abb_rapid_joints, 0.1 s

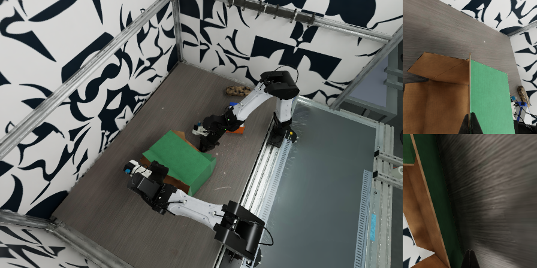R joints 38 108 50 9 -17 71, 317 2 25, 32 62 -72, -33 -64 -70, 0. L joints 0 93 63 -12 43 -23, 426 192 177, 54 -67 -50, -19 -68 71, 3. Camera 127 384 944, 22 -45 -87, -90 -44 0
T_ROB_R: MoveAbsJ [37.6,107.6,50.3,8.6,-16.7,71.1], vmax, fine, tool0;
T_ROB_R: g_MoveTo 0.0;
T_ROB_L: MoveAbsJ [-0.2,93.5,63.2,-11.8,42.8,-22.6], vmax, fine, tool0;
T_ROB_L: g_MoveTo 2.6;

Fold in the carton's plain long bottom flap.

T_ROB_R: MoveAbsJ [39.5,107.7,56.2,3.8,-16.5,72.2], vmax, fine, tool0;
T_ROB_L: MoveAbsJ [-0.2,93.5,63.2,-11.8,42.7,-22.6], vmax, fine, tool0;
T_ROB_L: g_MoveTo 0.0;
